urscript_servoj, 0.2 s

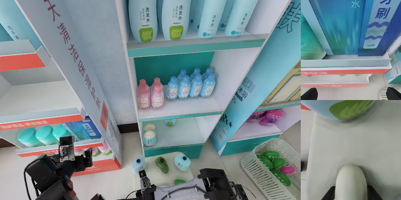R joints 92 120 90 -54 26 78, 56 97 44, 43 9 -90, 21 -98 0, 42. L joints 40 39 67 -67 32 24, 190 367 309, 84 1 -55, 1 -100 -1, 92. Camera -76 63 884, 68 -4 -73, -10 -99 -3
servoj([1.6038, 2.0954, 1.5734, -0.9434, 0.4539, 1.3693]) # right
rq_move(139) # right
servoj([0.6900, 0.6832, 1.1611, -1.1618, 0.5624, 0.4222]) # left
rq_move(0) # left

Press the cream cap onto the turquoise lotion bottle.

servoj([1.6080, 2.0294, 1.5772, -0.9943, 0.4297, 1.2842]) # right
rq_move(255) # right
